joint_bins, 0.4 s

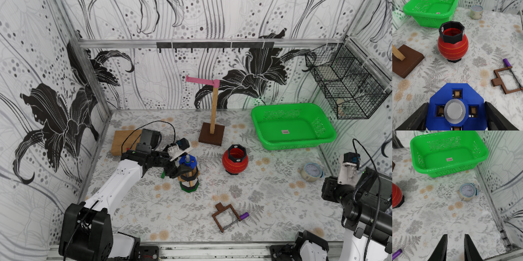R joints -31 35 63 -71 -11 -11, 160 -362 282, 72 -20 -67, -26 -97 1, 23. L joints -16 78 56 -31 46 43, 289 105 196, 23 -79 -57, -96 -27 -2, 66. Camera -143 68 919, 63 0 -78, -1 -100 0

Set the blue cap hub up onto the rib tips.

128 128 128 128 128 128 64 127 129 124 131 127 128 168
